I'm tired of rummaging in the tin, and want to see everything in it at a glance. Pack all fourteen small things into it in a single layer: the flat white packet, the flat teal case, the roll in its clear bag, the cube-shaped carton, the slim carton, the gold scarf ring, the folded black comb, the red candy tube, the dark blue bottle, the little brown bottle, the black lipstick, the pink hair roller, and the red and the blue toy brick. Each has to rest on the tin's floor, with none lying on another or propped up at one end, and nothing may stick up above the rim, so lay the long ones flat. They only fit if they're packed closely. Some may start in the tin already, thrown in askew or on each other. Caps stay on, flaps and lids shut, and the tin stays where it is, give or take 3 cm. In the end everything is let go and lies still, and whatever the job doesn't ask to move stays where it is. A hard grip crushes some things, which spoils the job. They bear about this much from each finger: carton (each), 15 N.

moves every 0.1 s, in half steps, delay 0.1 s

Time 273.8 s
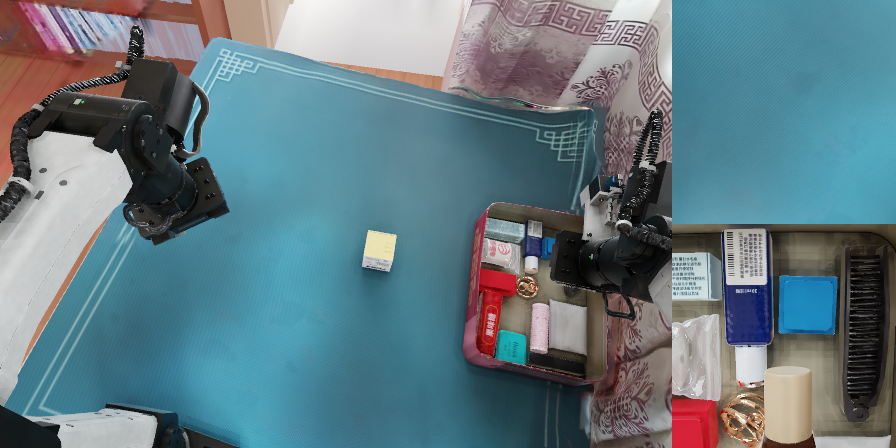C565 R583657299507596529598500478019 L453640310503599514590492543050

R518470501513500495500
R515470503513498495500
R511466504515498495500
R509464506515498495500
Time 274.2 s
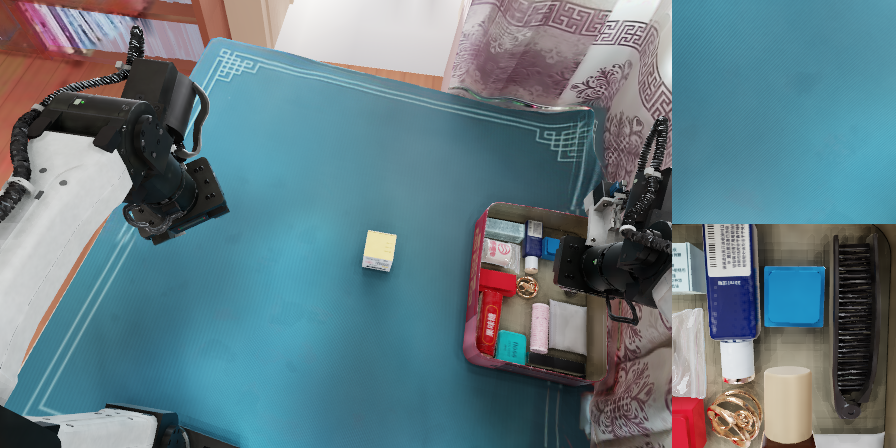C565 R584658299507596528597500477019 L453640310503599514590492543050

R509462506515498495500
R510460508515498495500
R510458508515498495500
R508464509511496496500
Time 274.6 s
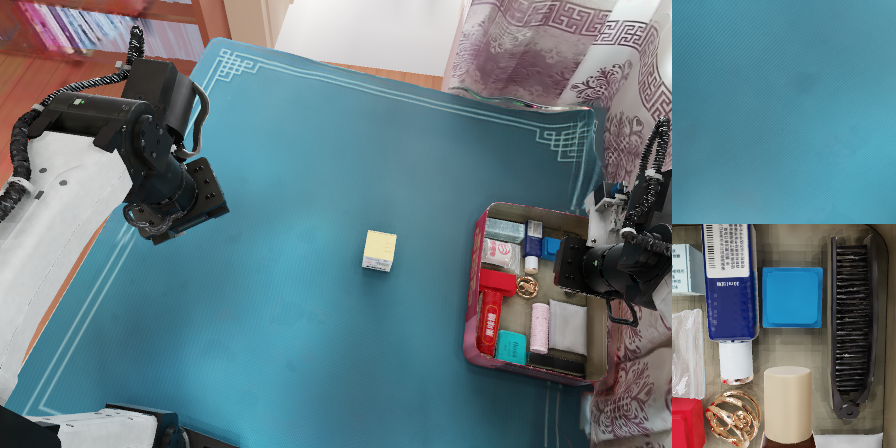C565 R585657299508595530597499477019 L453640310503599514590492543050

R505478505508496499500
R501494504
hold
hold
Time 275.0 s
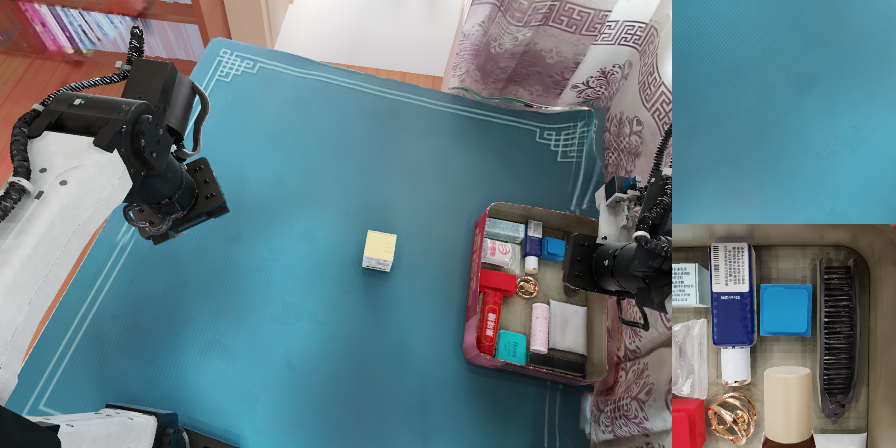C565 R586653299508594534598499478019 L453640310503599514590492543050

hold
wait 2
R503514507504500499500
R508526511506500497500
R508546509
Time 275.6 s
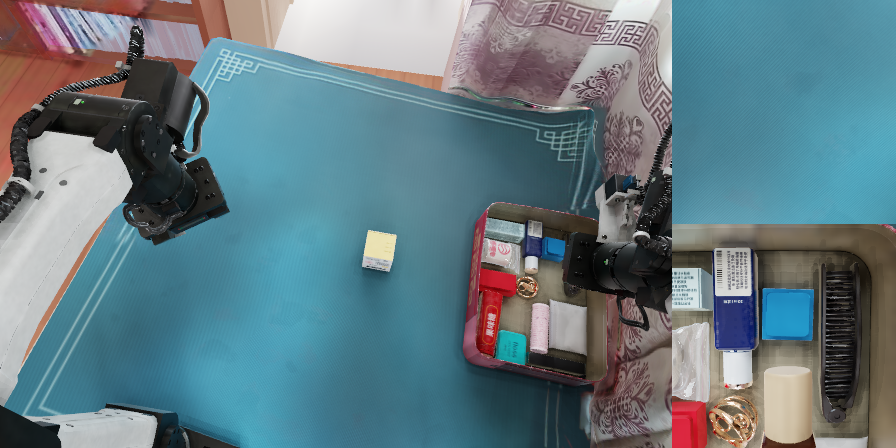C565 R586653300508593536598499479019 L453640310503599514590492543050

R505562503
R501570496496502501500
R499572492493502503500
R498564490491502504500
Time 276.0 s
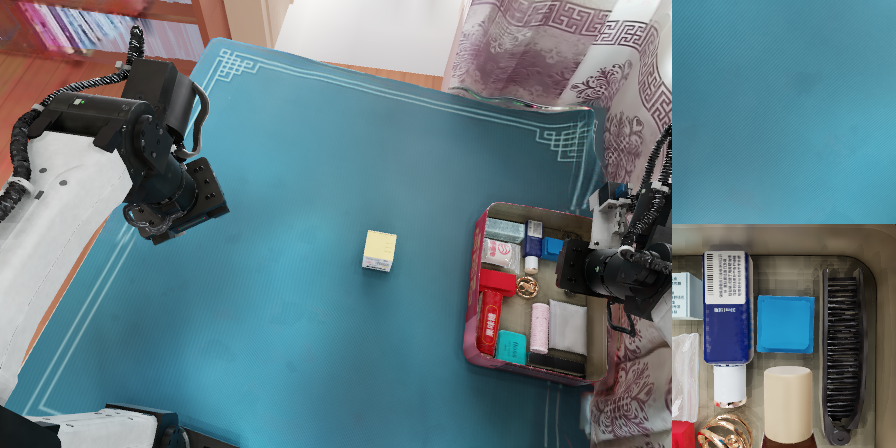C565 R586659300509592538598499479019 L453640310503599514590492543050

R499548492493502503500
R501534494494502501500
R501530494494502501500
R499530492493502503500
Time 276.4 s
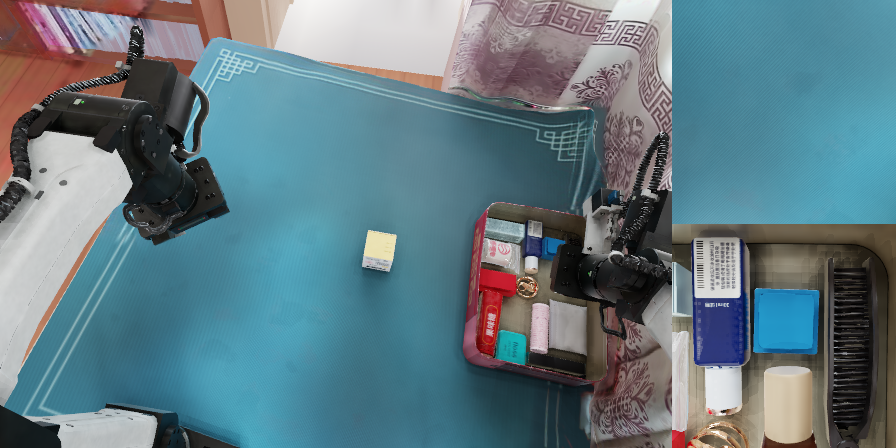C565 R586662300509592538598499479019 L453640310503599514590492543050

R498530490491502504500
R498530490491502504500
R499536494494502501500
R502534498
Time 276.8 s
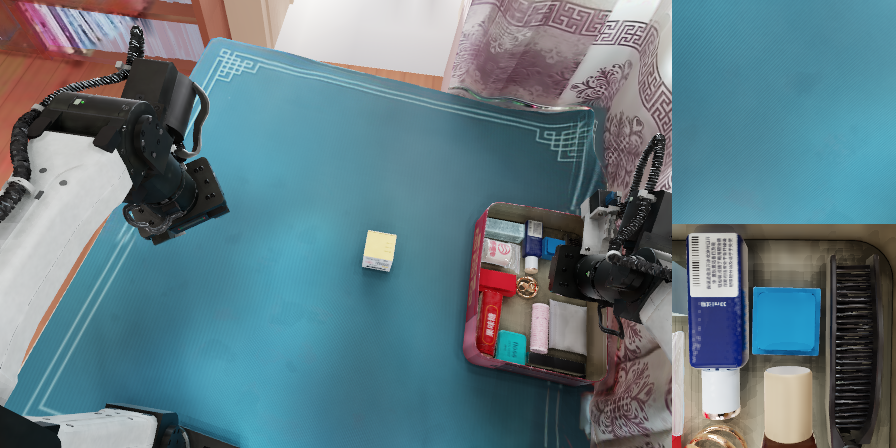C565 R586664300509593537598499479019 L453640310503599514590492543050

R502532502
R505526505
R503520506
R502520502
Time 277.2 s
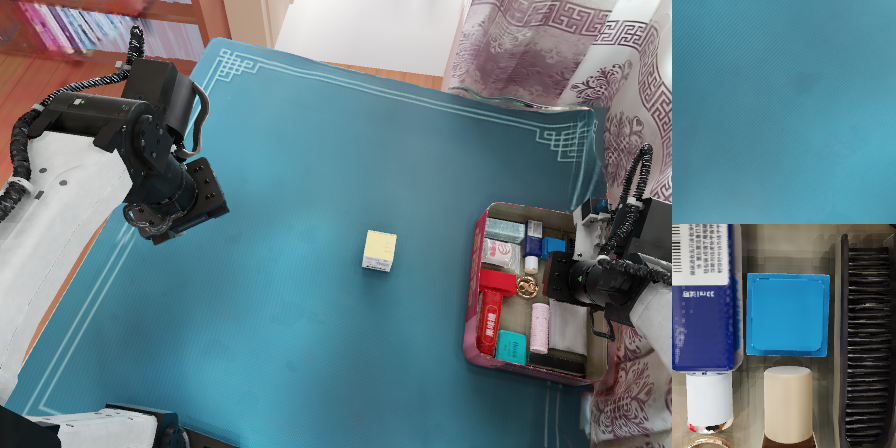C565 R586669300508593535598499479019 L453640310503599514590492543050

R502518500
R501520496498500500500
R501520496
R502514498
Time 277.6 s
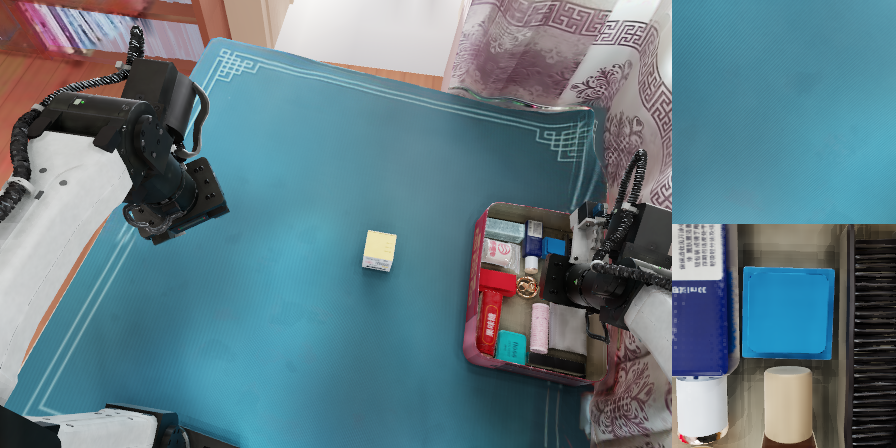C565 R586671300508593535598499479019 L453640310503599514590492543050

R500508498
R500506500
R500504498
R500504498
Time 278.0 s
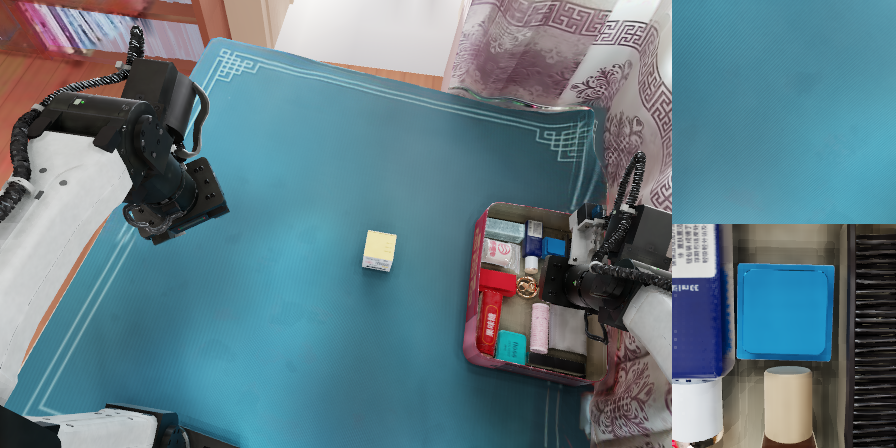C565 R586672299508593535598499479019 L453640310503599514590492543050

R500506498
R500504498
R500504498
hold
hold
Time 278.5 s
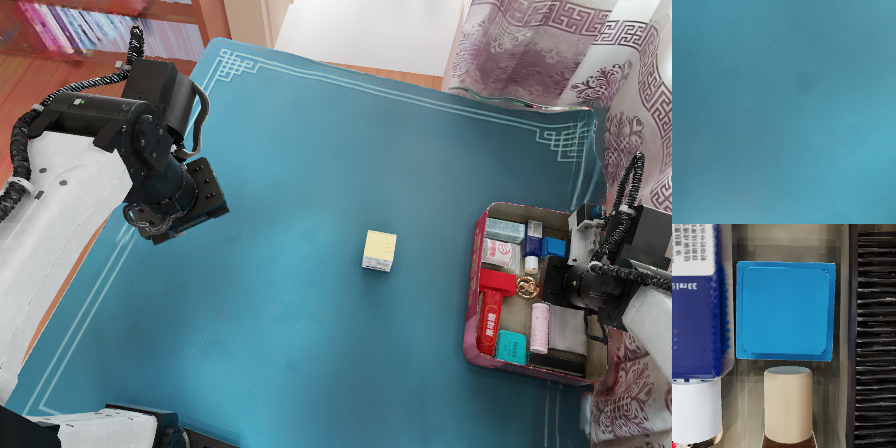C565 R586673299508593535598499479019 L453640310503599514590492543050

hold
hold
R500500500500500500514
R500500500500500500505
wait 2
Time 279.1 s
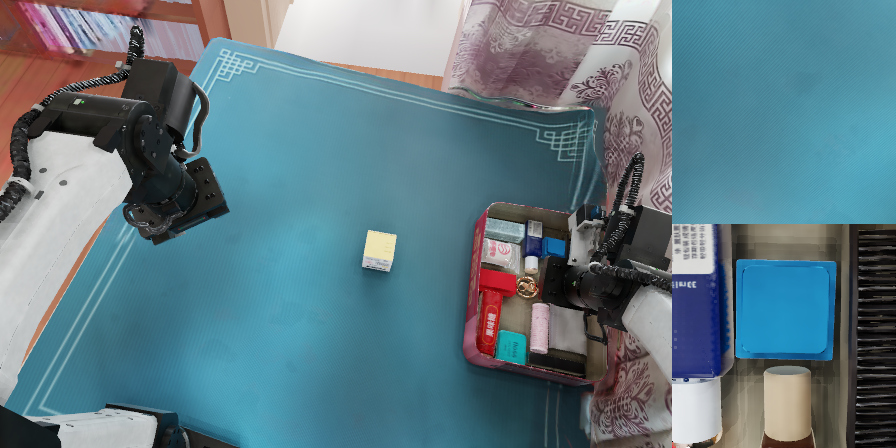C565 R586673299508593535598499479026 L453640310503599514590492543050

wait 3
R500480498
R500458498
R497428493496500501500
R494396491494502499500
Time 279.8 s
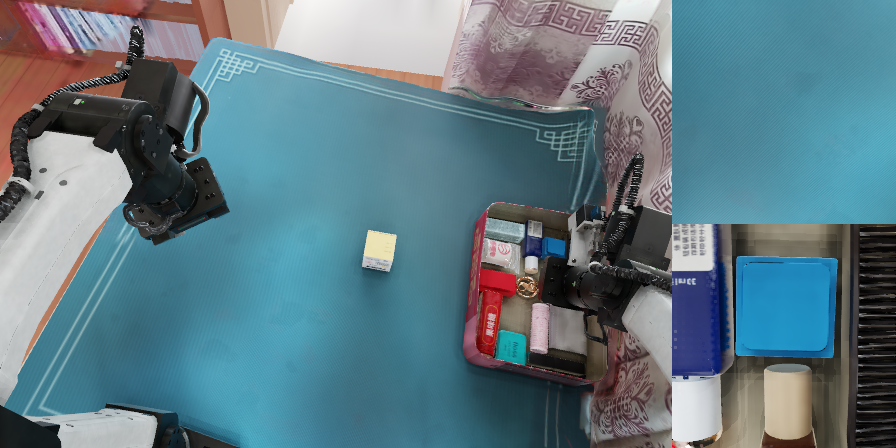C565 R585672298507594533598500479024 L453640310503599514590492543050

R458376492488502500508
R420372487480500500508
R397404485476500501513
R394434479474502501509
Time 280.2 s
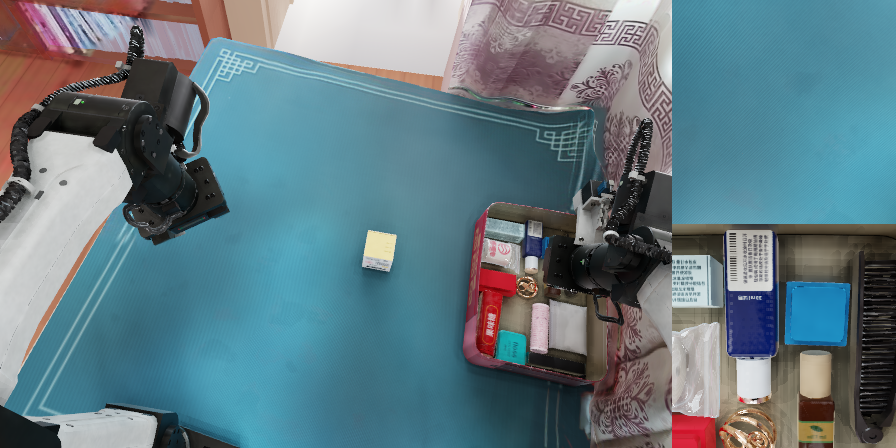C565 R579659302506595531598500481033 L453640310503599514590492543050

R410452476476508501505
R448464475482512499500
R448470483481510497509
R441480487479510498509
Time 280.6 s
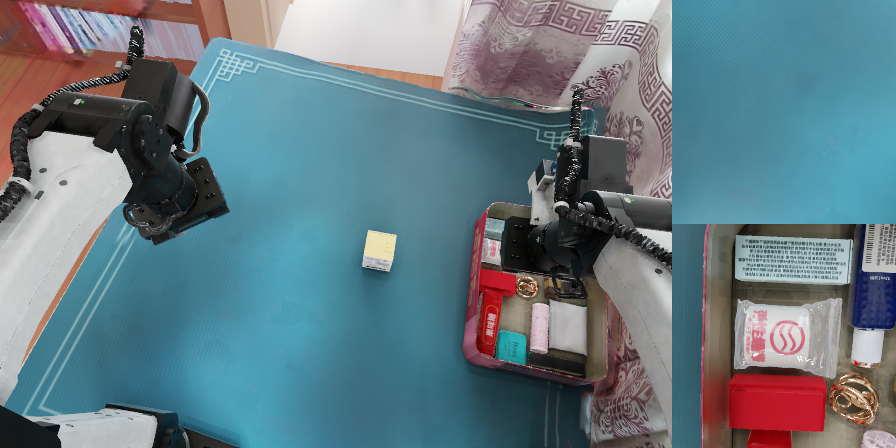C565 R564652302503597524599501483042 L453640310503599514590492543050

R426480494477508498505
R437482492481506497500
R441482487479506498510
R438484483479508496509
